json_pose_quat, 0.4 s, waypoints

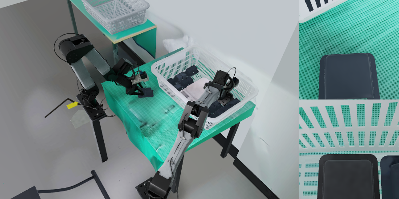R 618 -46 33, 65 9 -75, 6 -100 -7, 34. L 277 245 23, 63 -38 -68, -51 -86 1, 35. Camera -263 -656 1124, 37 56 -74, 84 -55 0
{"right": {"position": [0.618, -0.046, 0.033], "rotation": [0.045, -0.936, -0.015, -0.348], "gripper": 0.034}, "left": {"position": [0.277, 0.245, 0.023], "rotation": [0.110, 0.886, -0.238, 0.384], "gripper": 0.035}}

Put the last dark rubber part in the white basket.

{"right": {"position": [0.618, -0.046, 0.035], "rotation": [0.046, -0.936, -0.015, -0.348], "gripper": 0.047}, "left": {"position": [0.283, 0.246, 0.068], "rotation": [0.098, 0.871, -0.241, 0.417], "gripper": 0.030}}
